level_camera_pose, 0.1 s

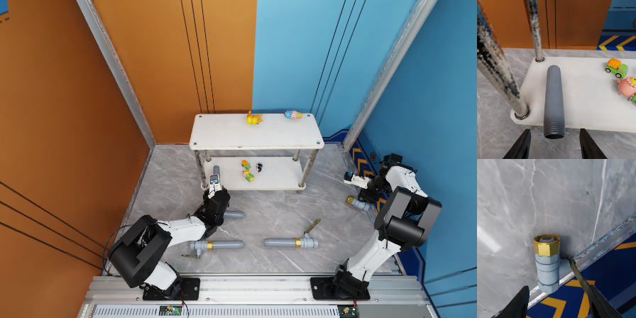R 545 800 471, 2 97 23, 54 -20 81, 61. L -103 766 483, -8 36 93, 100 2 8, 50. Camera 893, -1 76 65, 100 1 0
R636700368502597523554480581061 L474692371492536593600502508050

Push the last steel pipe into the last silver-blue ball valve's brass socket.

R635702365500598518555485582062 L474691371492536593600502508050
